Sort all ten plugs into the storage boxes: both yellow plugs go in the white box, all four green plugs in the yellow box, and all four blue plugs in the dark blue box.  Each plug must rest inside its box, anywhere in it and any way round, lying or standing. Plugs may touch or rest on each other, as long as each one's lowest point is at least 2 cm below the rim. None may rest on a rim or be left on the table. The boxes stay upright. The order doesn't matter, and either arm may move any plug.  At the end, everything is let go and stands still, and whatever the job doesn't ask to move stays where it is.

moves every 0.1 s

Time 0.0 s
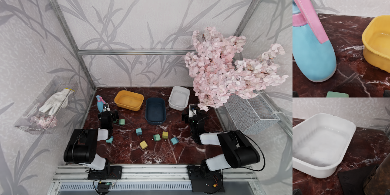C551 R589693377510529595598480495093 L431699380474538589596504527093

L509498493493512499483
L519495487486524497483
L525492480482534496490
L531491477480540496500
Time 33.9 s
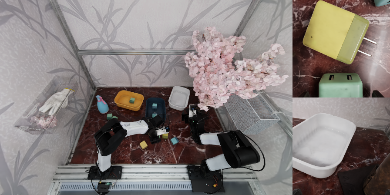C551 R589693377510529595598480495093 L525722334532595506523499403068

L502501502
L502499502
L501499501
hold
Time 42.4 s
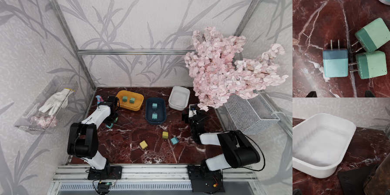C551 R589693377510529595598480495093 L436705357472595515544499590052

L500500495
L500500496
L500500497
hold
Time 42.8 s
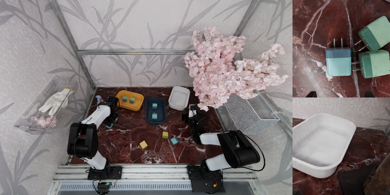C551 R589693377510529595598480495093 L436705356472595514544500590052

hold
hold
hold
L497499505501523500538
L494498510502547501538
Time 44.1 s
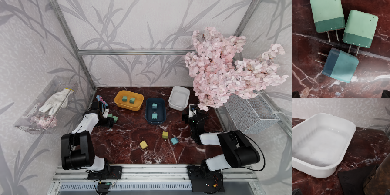C551 R589693377510529595598480495093 L431708354501596528600500496089

L501510512507555499500
L499515514507547499500
L496520524509523500500
L493523534511502501500
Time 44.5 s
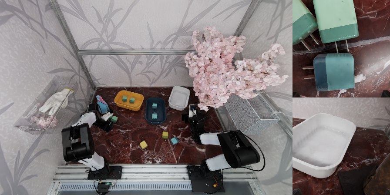C551 R589693377510529595598480495093 L430716354515596523589498454089

L497519528508495500500
L500516516503495499500
L501508511502497499500
L500503509503498499500
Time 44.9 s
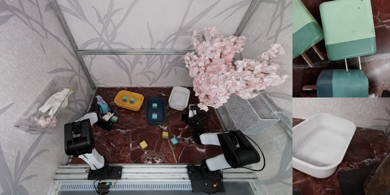C551 R589693377510529595598480495093 L430721357514596524590498456089

L499500509504498499500
L499500508503498499500
L499500508503499499500
L499499508503499499500
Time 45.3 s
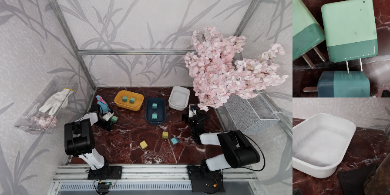C551 R589693377510529595598480495093 L430722358514596525590498457089

L499499507503499499500
L500499506
L501499504
L502499502
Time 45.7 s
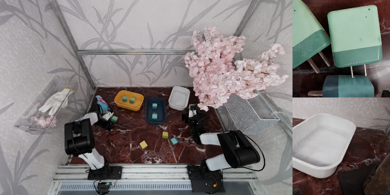C551 R589693377510529595598480495093 L430722359514595527590499457089

hold
hold
hold
hold
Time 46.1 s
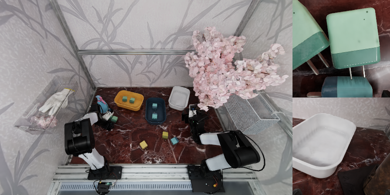C551 R589693377510529595598480495093 L430722359515595528590499457089

hold
L500500500500500501460
L500500500500500501460
L499500500500500501478
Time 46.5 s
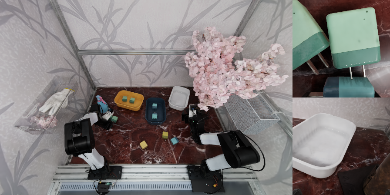C551 R589693377510529595598480495093 L430722359515595528590499457062

L498500500500500501488
L498500500500500501488
L499500500500500501488
L502478498499501500490
L505457495498502500490
L517435494496505500490
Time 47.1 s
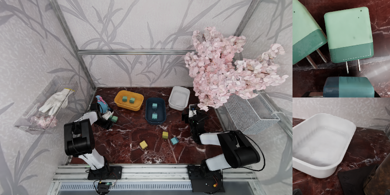C551 R589693377510529595598480495093 L431717359515595526590497457062

L529422494496508500490
L546432498495510500490
L556450500492510500490
L565466504493511501490
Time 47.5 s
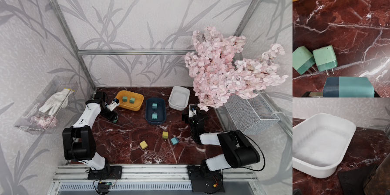C551 R589693377510529595598480495093 L447694364518595525583499444062

L568474509495512501490
L570483512496513501490
L571487514497514501490
L572490515498515502490
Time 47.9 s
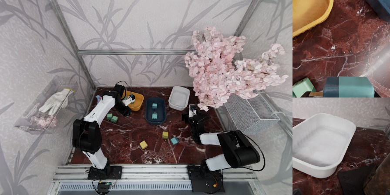C551 R589693377510529595598480495093 L473689370523595520571498429062

L573492514498516502490
L572496514498516502490
L571501514498516502490
L571511517500515501490
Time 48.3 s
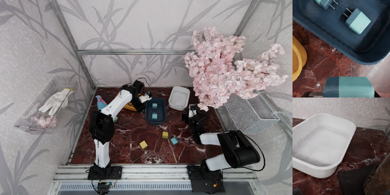C551 R589693377510529595598480495093 L499688376527595515555498416062

L572519519501515501490
L563538521504514499490
L555554523506513498490
L530554518505507498490
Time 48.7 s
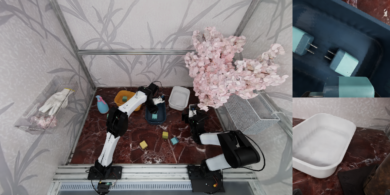C551 R589693377510529595598480495093 L520701381529595512542499409062

L514547518506502497490
L499532508502500499490
L494521501500500501490
L495509503
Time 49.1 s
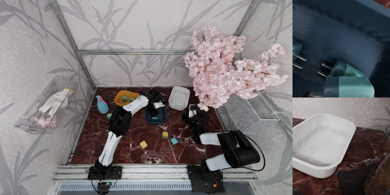C551 R589693377510529595598480495093 L521712381529595511541498409062

L496506502
L497503503
L497503503
L497503503
L497503503
L497503503
L497503502
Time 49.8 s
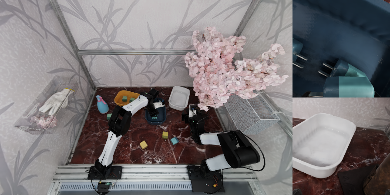C551 R589693377510529595598480495093 L521712381529595512541499409062

L498503501
L499503500
L500503499
L500502499
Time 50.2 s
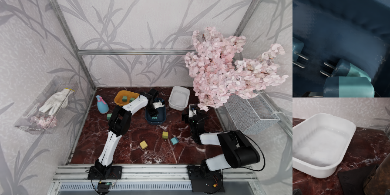C551 R589693377510529595598480495093 L520713382528595512541499409062

hold
hold
hold
L500500499500500500514
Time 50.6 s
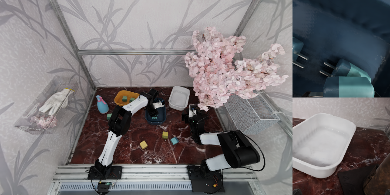C551 R589693377510529595598480495093 L520713382528595512541499409063

L500500499500500500511
L500499499500500500508
L501499500
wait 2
L500475498
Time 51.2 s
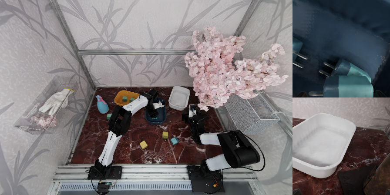C551 R589693377510529595598480495093 L520713381528595511541499409073

L500452496500499498500
L498431498502480496510
L495418499503461493510
L481417501507448490507
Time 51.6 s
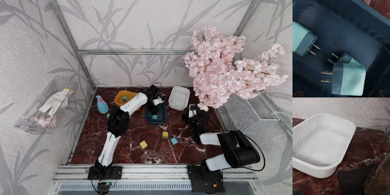C551 R589693377510529595598480495093 L519700382527595517557499418082

L471416507512442487500
L459439510517440485500
L453463514520439484500
L445489509518439488500
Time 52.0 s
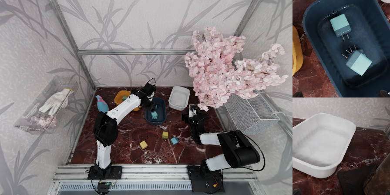C551 R589693377510529595598480495093 L507687380519589541591500458082

L441498507517438490500
L437499502517439493500
L434497497517440496500
L433499494517440499500
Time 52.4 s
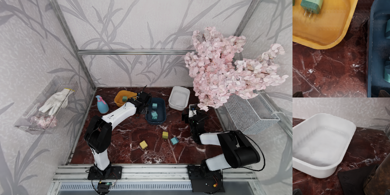C551 R589693377510529595598480495093 L489694377492585551599502512082

L431504491515441502500
L432503490515441503500
L431501487514442504500
L434507482506444501500
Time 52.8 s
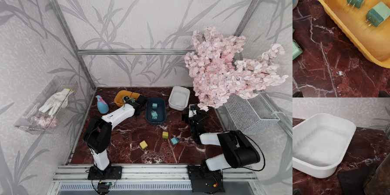C551 R589693377510529595598480495093 L471696374463580548579499562082

L436517475497446498500
L447521473486454486500
L459519473479461473500
L457513483485470474500
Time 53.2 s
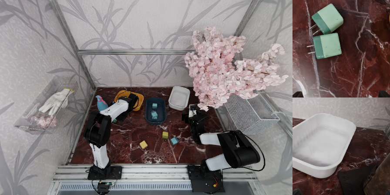C551 R589693377510529595598480495093 L453704369459589519542500591082

L452509492492476482500
L469505494496486491500
L488502495497494496500
L501501495498500498500
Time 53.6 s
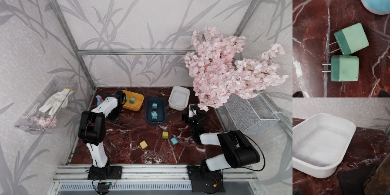C551 R589693377510529595598480495093 L441705369466594510526499597082

L504500495
L502500495
L500500494
L500500494
